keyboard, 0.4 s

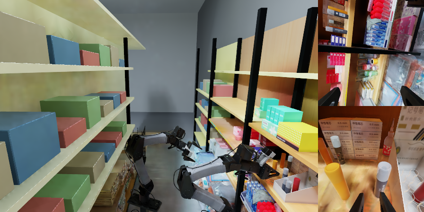R 588 512 779, 97 22 -4, -3 -4 -100, 25. L 253 559 1047, 86 43 -28, -48 87 -14, 92. Camera 574, 0 21 98, 100 0 0

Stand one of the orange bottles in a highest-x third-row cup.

R> a1 f1 w12 k1 q7 x1 L> x1
